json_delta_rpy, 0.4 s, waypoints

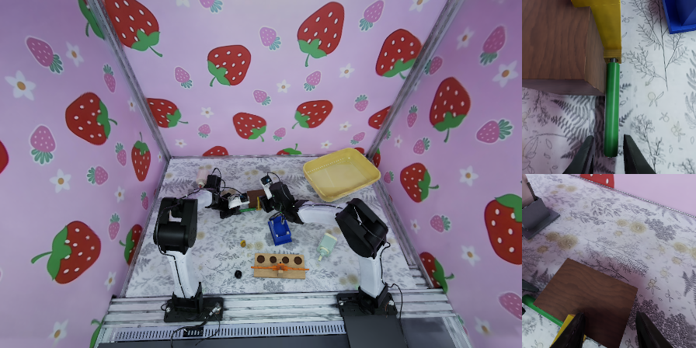R 425 38 89, 71 42 -57, 51 -86 1, 46. L 390 167 31, 19 -58 -79, -98 -14 -13, 26. Camera -128 76 911, 64 -2 -77, -3 -100 0

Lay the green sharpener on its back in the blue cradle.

{"right": {"position": {"x": -23.5, "y": -29.7, "z": 54.9}, "rotation": {"roll": -1.1, "pitch": 10.4, "yaw": -5.0}, "grip": 0.87}, "left": {"position": {"x": -7.4, "y": 13.4, "z": 37.0}, "rotation": {"roll": -0.3, "pitch": -0.3, "yaw": -0.6}}}
